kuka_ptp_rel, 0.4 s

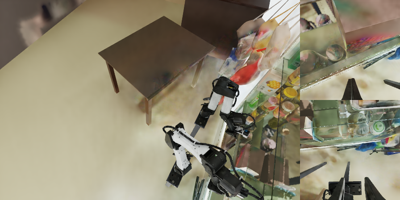R joints -22 63 91 -92 -9 -19, 191 -276 415, 46 -1 -89, -2 -100 1, 32. L joints -1 85 8 30 12 11, 270 188 90, 66 -23 -72, -30 -95 2, 0. Camera -51 -518 1315, -27 46 -85, 86 51 0

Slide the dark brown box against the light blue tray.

R: GRIP(31.9)
L: PTP_REL {A1 -0.42, A2 0.07, A3 -0.05, A4 0.06, A5 -0.38, A6 -0.28}
